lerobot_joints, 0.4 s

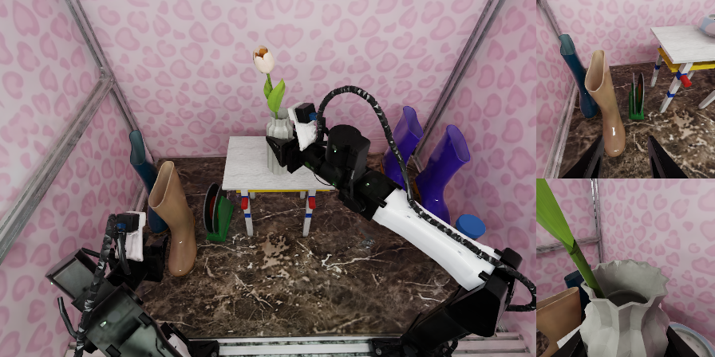R joints 42 90 92 -4 1 0, 383 29 447, 75 66 -5, 66 -75 -1, 60. L joints 52 33 62 -70 52 34, 179 313 331, 90 -12 -41, -14 -99 0, 43. Camera -119 55 892, 64 1 -77, -1 -100 -2
{"right_j1.pos": 42.2, "right_j2.pos": 90.1, "right_j3.pos": 92.4, "right_j4.pos": -4.1, "right_j5.pos": 1.1, "right_j6.pos": -0.5, "right_grip.pos": 64, "left_j1.pos": 51.8, "left_j2.pos": 33.1, "left_j3.pos": 62.4, "left_j4.pos": -69.7, "left_j5.pos": 51.8, "left_j6.pos": 33.9, "left_grip.pos": 46}

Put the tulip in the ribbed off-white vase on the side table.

{"right_j1.pos": 41.9, "right_j2.pos": 91.2, "right_j3.pos": 92.5, "right_j4.pos": -3.3, "right_j5.pos": 1.1, "right_j6.pos": -1.2, "right_grip.pos": 52, "left_j1.pos": 51.8, "left_j2.pos": 33.1, "left_j3.pos": 62.4, "left_j4.pos": -69.7, "left_j5.pos": 51.8, "left_j6.pos": 33.9, "left_grip.pos": 47}
